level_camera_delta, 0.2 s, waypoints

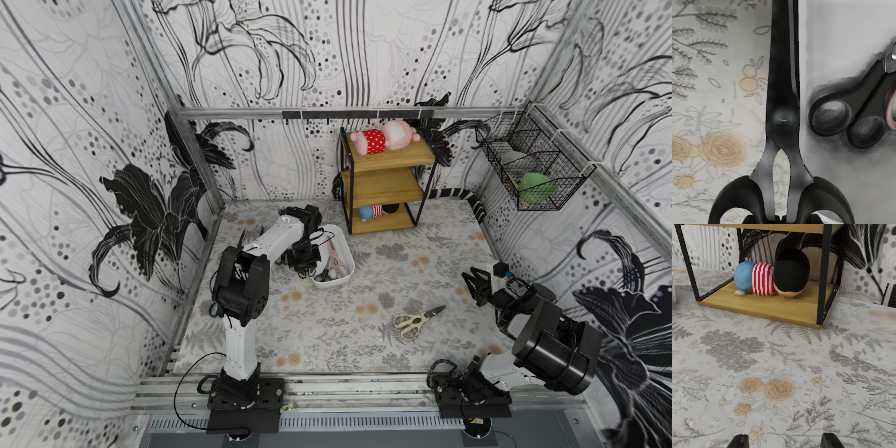R 417 760 427, -49 16 86, 87 2 49, 35. L -101 792 458, 4 100 -7, 97 -2 24, 18. Camera 893, 0 77 64, 100 1 0

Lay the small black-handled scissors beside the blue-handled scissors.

R500500500500500500501 L468487499507506499482
